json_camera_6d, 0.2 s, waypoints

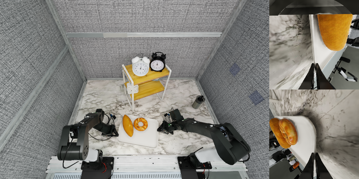R 178 300 866, -66 43 62, 74 54 41, 6. L -125 320 826, 66 58 48, 73 -33 -59, 6. Camera 880, 0 -64 -77
{"right": {"position": [0.178, 0.300, 0.866], "rotation": [0.158, -0.725, 0.671, 0.738, 0.538, 0.408], "gripper": 0.006}, "left": {"position": [-0.125, 0.320, 0.826], "rotation": [0.183, -0.744, 0.642, 0.733, -0.333, -0.594], "gripper": 0.006}}

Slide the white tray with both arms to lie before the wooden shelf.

{"right": {"position": [0.213, 0.282, 0.881], "rotation": [0.084, -0.759, 0.646, 0.765, 0.465, 0.447], "gripper": 0.000}, "left": {"position": [-0.094, 0.324, 0.836], "rotation": [0.113, -0.761, 0.639, 0.761, -0.347, -0.548], "gripper": 0.000}}
